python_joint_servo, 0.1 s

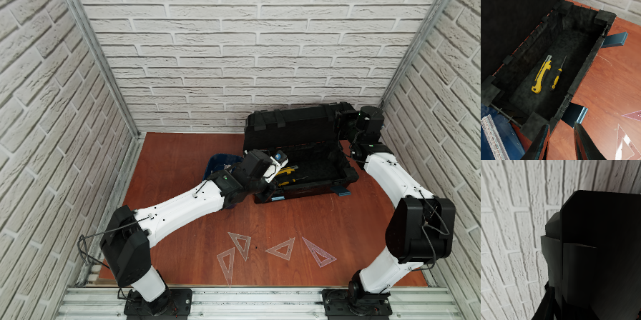R joints -1 97 78 5 -5 88, 541 -296 309, 97 8 -24, -24 -4 -97, 17. L joints -49 94 78 -25 -4 4, 315 -46 225, 53 -53 -66, -76 -65 -9, 27. Camera -118 53 878, 62 0 -78, 0 -100 0
right.servo_j([-0.011, 1.688, 1.367, 0.091, -0.095, 1.533])
right.gripper.move(0.017)
left.servo_j([-0.860, 1.632, 1.360, -0.440, -0.065, 0.073])
left.gripper.move(0.027)

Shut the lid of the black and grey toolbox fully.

right.servo_j([-0.022, 1.597, 1.146, 0.314, -0.111, 1.551])
right.gripper.move(0.011)
left.servo_j([-0.918, 1.551, 1.391, -0.408, -0.216, -0.093])
